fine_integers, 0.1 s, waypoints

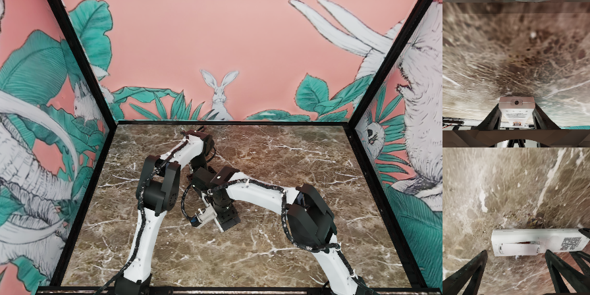R 258 59 44, 4 2 -100, 86 51 4, 90. L 364 120 17, -33 -17 -93, 51 -86 -3, 48. Camera -109 61 881, 63 0 -78, 1 -100 0
25807,5921,4369,15366,27133,520,9030,36400,11969,1712,29075,7995,-5700,4759

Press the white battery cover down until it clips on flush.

26108,5882,4779,15387,27083,565,9060,36731,11786,976,29062,8212,-5473,2988
